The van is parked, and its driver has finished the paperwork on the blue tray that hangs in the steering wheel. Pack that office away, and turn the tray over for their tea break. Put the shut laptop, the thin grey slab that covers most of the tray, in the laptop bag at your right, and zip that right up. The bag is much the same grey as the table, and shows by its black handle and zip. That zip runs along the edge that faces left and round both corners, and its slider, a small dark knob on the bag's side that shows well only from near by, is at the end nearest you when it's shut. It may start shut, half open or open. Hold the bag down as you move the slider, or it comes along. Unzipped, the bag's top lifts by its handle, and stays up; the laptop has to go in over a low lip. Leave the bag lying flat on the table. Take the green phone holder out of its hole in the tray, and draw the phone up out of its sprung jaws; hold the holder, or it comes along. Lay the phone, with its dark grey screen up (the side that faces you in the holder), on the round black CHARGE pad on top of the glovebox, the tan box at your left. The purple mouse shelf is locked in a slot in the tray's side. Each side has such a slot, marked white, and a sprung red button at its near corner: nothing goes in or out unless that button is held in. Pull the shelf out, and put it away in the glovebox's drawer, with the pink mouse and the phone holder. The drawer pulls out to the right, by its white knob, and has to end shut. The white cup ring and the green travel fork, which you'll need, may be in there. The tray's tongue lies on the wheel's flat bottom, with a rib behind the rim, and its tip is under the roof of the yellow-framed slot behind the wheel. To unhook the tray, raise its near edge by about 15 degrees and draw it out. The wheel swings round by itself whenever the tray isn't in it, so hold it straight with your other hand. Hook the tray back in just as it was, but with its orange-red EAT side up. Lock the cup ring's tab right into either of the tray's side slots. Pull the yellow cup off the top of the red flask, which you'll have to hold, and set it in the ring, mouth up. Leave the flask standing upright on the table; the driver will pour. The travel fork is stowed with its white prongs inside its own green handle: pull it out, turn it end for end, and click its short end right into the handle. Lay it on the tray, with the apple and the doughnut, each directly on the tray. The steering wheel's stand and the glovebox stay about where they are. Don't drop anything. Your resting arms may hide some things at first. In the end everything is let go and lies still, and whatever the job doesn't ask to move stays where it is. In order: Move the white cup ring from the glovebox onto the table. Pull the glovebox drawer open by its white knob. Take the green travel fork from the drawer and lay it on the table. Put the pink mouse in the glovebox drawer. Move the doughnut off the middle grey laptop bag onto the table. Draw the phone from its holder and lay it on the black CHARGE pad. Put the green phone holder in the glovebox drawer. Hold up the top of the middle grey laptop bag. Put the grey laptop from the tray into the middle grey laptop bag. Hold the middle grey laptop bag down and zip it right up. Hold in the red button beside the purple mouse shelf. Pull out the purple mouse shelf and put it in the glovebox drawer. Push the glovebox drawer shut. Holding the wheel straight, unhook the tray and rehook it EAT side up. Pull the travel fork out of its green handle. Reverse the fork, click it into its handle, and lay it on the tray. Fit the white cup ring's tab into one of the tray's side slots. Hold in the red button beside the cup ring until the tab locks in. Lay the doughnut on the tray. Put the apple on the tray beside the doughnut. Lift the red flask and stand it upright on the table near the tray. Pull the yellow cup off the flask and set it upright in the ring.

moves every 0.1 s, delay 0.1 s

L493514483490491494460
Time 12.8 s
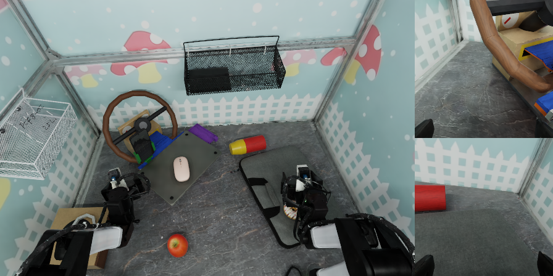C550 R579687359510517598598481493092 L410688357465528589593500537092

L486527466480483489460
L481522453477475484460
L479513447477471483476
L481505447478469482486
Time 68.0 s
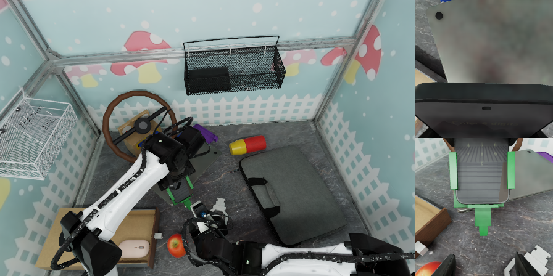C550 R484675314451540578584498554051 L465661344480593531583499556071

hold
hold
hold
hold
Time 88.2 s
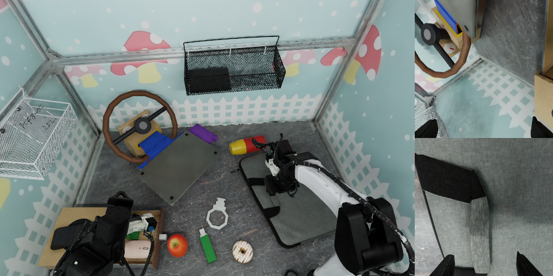C550 R557696346497599516597500523054 L424667321470545584467578447085

R498505505502500501500 L562471529529508490500
R497510508503500501500 L564476528525507490500
R497518509503500501500 L555479524521503489500
R497525508 L546479520519500488500
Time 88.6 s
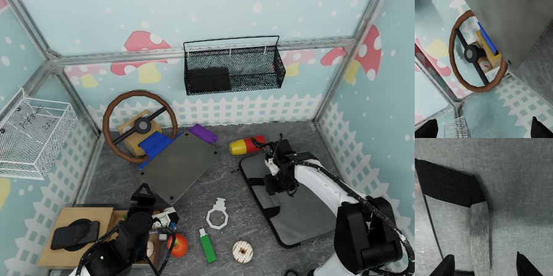C550 R557697347496598517597500523054 L444664328483528595464587468085

R498531503 L548481519519497486500
R498532501500500500500 L556483520520496484500
R499523498499500500500 L558489520519494483500
R499513498 L554489519518493481500
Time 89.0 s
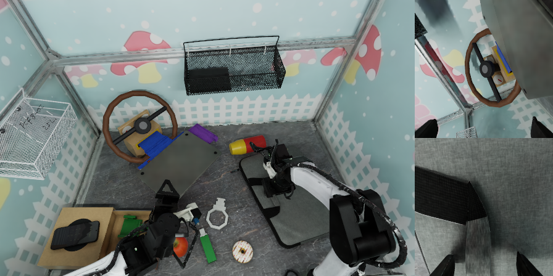C550 R556705348497599517597499523054 L461666332486518597465591478085

R499507498 L545487518520490476500
R499507497 L541490517520488474500
R499507496 L536510517520483472500
R499507496 L532526516520480470500
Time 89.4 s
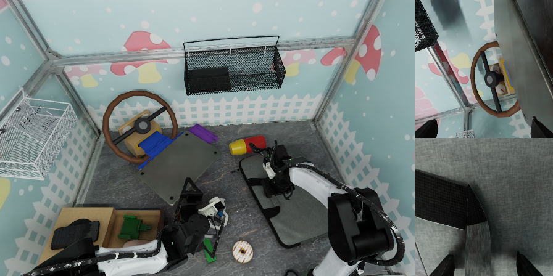C550 R556706349496598517597499523054 L477670337480508598476596487085

R499507495 L526541520518481473500
R500506495 L520548521515483476500
R500505495 L506531525511488483500
R500504495 L495514528507493489500
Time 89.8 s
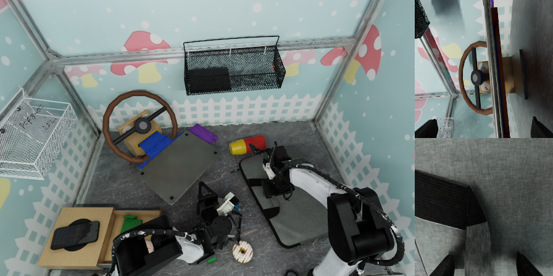C550 R556707349496598518597499523054 L488687343464501593491600496085

R500504495 L490500523505496492500
R500504495 L494499515504498494500
R500504495 L503502508503501496500
R500504495 L506503505502503497500
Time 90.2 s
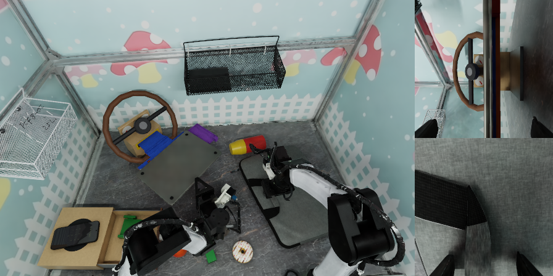C550 R556707349496598518597499523054 L484688348457500590498600499085

R500504495 L507504505501503498500
R500504495 L506504504501503499500
R500503495 L505504504
R500503495 L504503503
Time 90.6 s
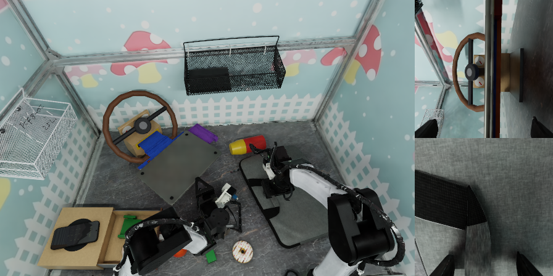C550 R556707349496598518597499523054 L485688349457500590500600500085

R500504495 L502500502
R500504495 L502498501
R500504495
R500504495
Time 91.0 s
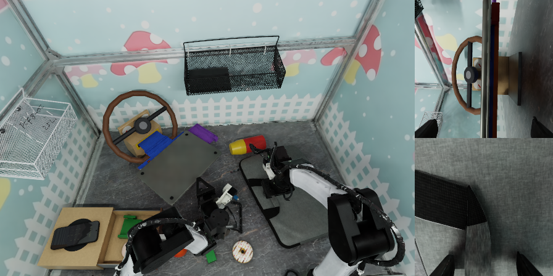C550 R556707349496598518597499523054 L485689349459499591500600501085

R500504495
R500504495
R500504495498500499460 L498500507500500500490
R500504495498500499460 L496500514500501500490
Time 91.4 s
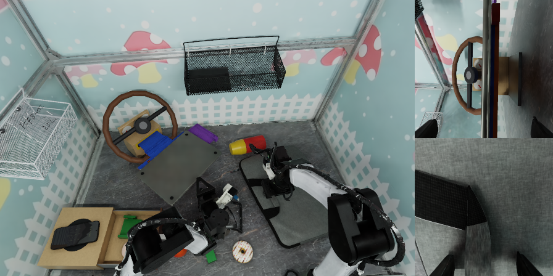C550 R556707349496598519597499523045 L486689349459499591500600501083

R500504494497500500465 L494500519500502500495
R502504493496500499481 L490502522
R500501488493499502484 L489504522
R499498484491498505484 L491504521
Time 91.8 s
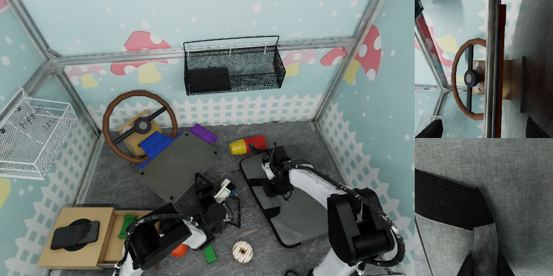C550 R555707349496598519597500524018 L484688355460499592502600502076

R499483483488497513484 L492505521
R497468481484496520490 L491505521498500502500
R499458482483496524490 L493505514
R498453484485497526490 L495505507
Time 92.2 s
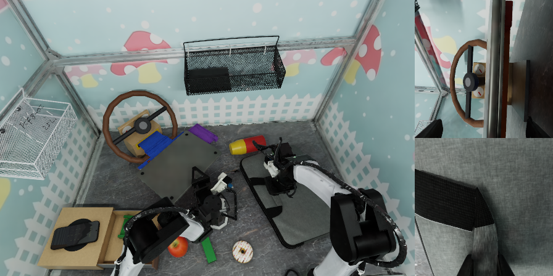C550 R557702348488598514597508525018 L481687361460499591502600502076

R499452485485497527490 L498505501
R500452485485498528490 L499505500
R502451488485498528490 L498505500
R505451490486498528490 L498505500
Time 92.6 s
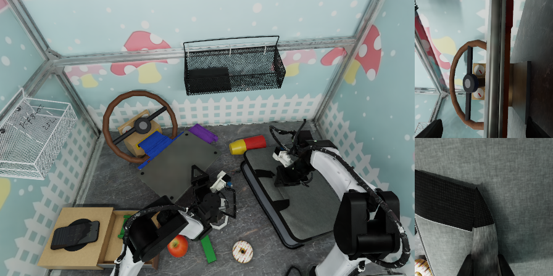C550 R560689349467594506592531524018 L481687362460499592501600502076

R509456498489500524490 L498505500
R513462506493502520490 L498504500
R507474502495502515490 L498504500
R500482497497501511490 L498503500
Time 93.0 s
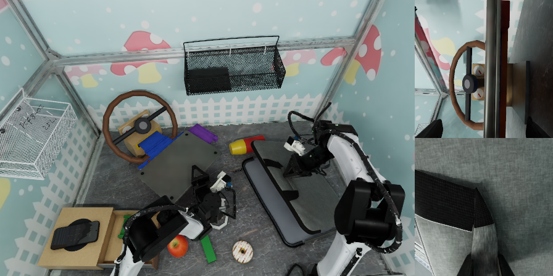C550 R566679352451587501586548519018 L481688362460499592501600501076

R494486494498499508490 L498502499
R493487494498499508490 L498502499
R493487494498499508490 L499502499
R493487495498500508490
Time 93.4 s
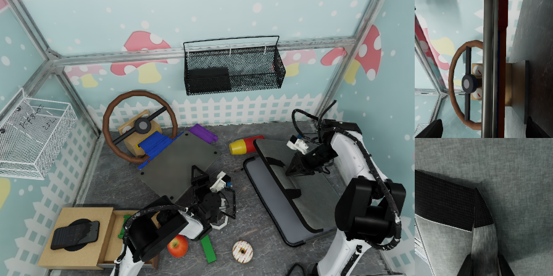C550 R567678352449586500584550519018 L480688362460500592500600501076

R492489496498500507490
R493491497499501506490
R494494498499501504490
R496496499
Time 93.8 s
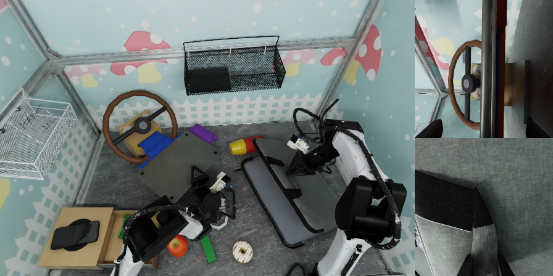C550 R566676351446584499582554519018 L480689362460500592500600500076

R496497500
R497498500
R498499500
hold
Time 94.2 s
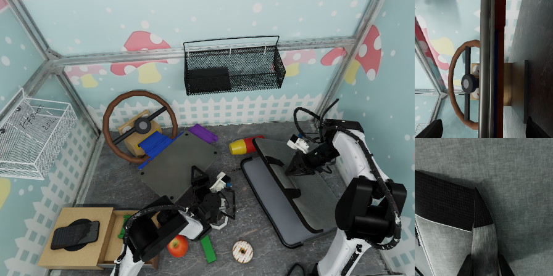C550 R566675351444583499582555518018 L480689362460500592500600500076

hold
hold
L500499500501499500460
L499499500501499500460
L500499500501499500460
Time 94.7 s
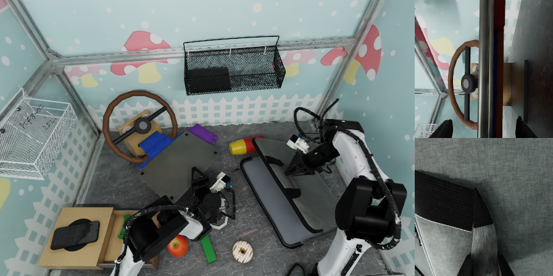C550 R565675351444583499581555518018 L480689362460500592500600500037

L500497500501499499462
L500496500501500499472
L500499500500500500489
L500498500500500499489
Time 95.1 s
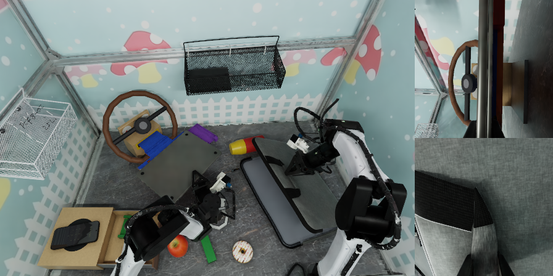C550 R565675351444583499581556518018 L480689362460499592500600501011

L500498500500500499489
hold
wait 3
L500497500
L500496500501500500490
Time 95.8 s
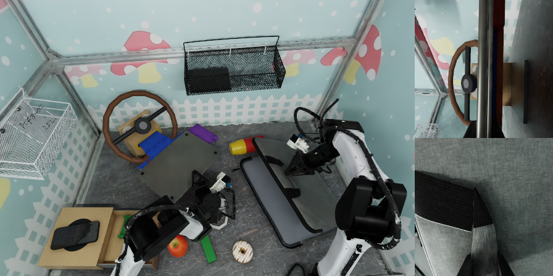C550 R565675351443582499581556517018 L480689362460500592500600501011

L501490498502499502490
L502484496504499504490
L508477492504499509490
L512472488503499512490
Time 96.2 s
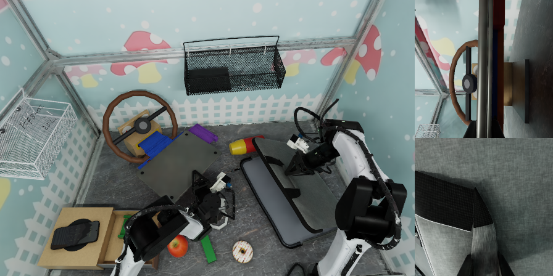C550 R565675351443582499581556517018 L480689362460499592497600500011

L515465484505499506490
L519459483507501499490
L515463489508502495490
L510465495509501493490
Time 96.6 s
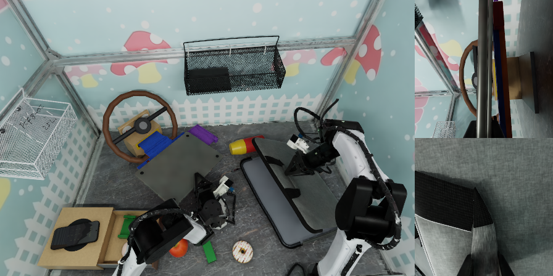C550 R565675351443582499581556517018 L483687358459496591487599498011

L505465500509501492490
L504466501509501492490
L504466502510501492490
L504466502510501492490
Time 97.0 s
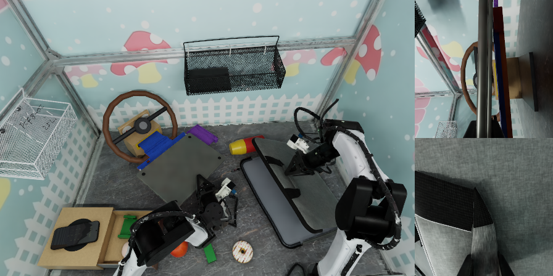C550 R565675351443582499581556517018 L485686356459496591486599498011

L504468502509501492490
L503474501508501493490
L502484500506501494490
L501493499505501496490
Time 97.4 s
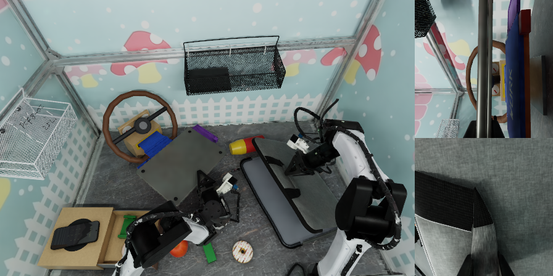C550 R565675351443582499581556517018 L486679357459494591490600503011

L501497499504502497490
L500497499504501497490
L500497499504502496490
L500497499504501496490
L500497499504501496490
L500497499504501496490
L500497499504501496490
L500497499504501497490
L500497499504501496490
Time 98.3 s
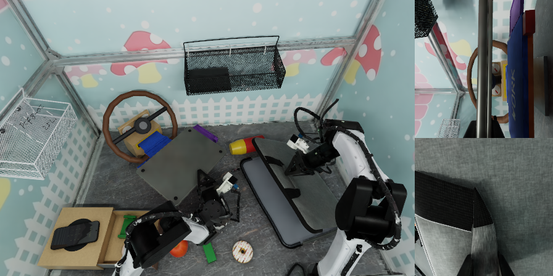C550 R565675351443582499581556517018 L486678357459493591490599503011

L499497499504501496490
L499497499504500496490
L498498499503500496490
L498498498503500496490
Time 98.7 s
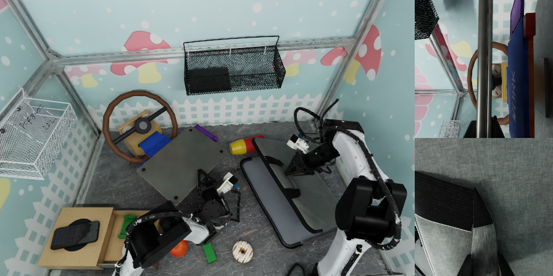C550 R565675351443582499581556517018 L486678357460493592490599503011

L498498498503500496490
L506496488502507495490
L514494478502513494490
L521489464500523494490
L530481455499531494490
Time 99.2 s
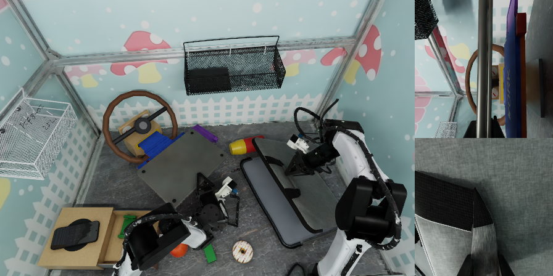C550 R565675351443582499581556517018 L486680353466494594493600504011

L528481458498537498490
L524491465496539503490
L518506472494540510490
L513515476493539513490
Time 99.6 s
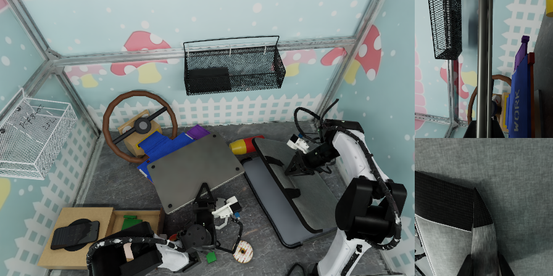C550 R565675351443582499581556517018 L492670337503490599508599510011

L511517477493539513490
L510515477494540512490
L509513476495540510490
L508511475495540508490
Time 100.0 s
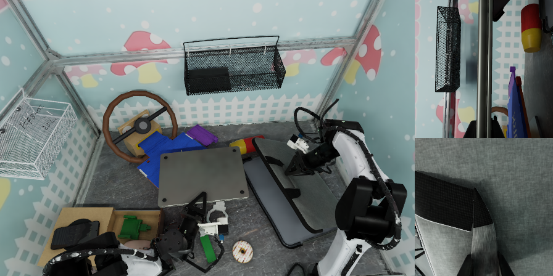C550 R565675351444583499581556517018 L491671329542494590503600505011

L510509475496539506490
L511507474497539504490
L513505476498539503490
L513504477499539502490
